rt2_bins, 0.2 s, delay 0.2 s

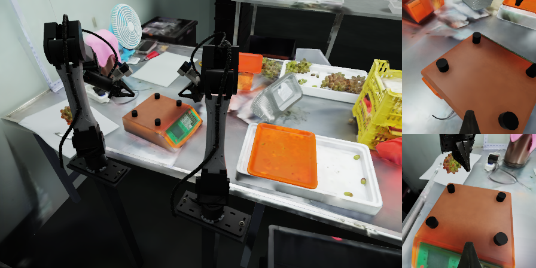R 377 87 191, -17 88 -45, 98 19 -2, 0. L 334 305 157, 48 -68 -56, -81 -59 3, 0. Camera -364 -346 731, 68 32 -66, 42 -91 0

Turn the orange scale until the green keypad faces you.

0 149 123 117 127 127 126 255 107 127 127 132 130 127 255
